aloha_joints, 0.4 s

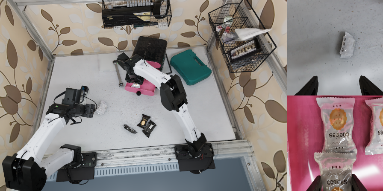R joints 39 132 122 -70 15 55, 410 -32 104, 29 -10 -95, -30 -95 1, 40. L joints -15 57 41 -46 0 0, 237 241 128, 46 -13 -88, -27 -96 0, 63. Camera -193 -37 969, 50 -3 -87, -8 -100 -1
[-0.264, 0.993, 0.716, -0.796, 0.000, 0.000, 0.70, 0.679, 2.312, 2.125, -1.216, 0.269, 0.955, 0.44]

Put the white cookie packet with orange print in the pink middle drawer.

[-0.264, 0.993, 0.716, -0.796, 0.000, 0.000, 0.71, 0.679, 2.318, 2.094, -1.175, 0.297, 0.960, 0.56]
